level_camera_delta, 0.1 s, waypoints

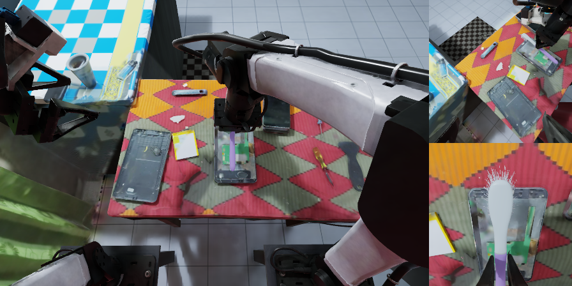R 44 484 262, -3 100 7, 100 3 0, 12. L -231 299 223, 53 71 46, 66 -1 -75, 91. Camera 552, 0 91 42, 100 0 0

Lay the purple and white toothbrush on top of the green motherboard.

R505521492494499497488 L500500499500502500501
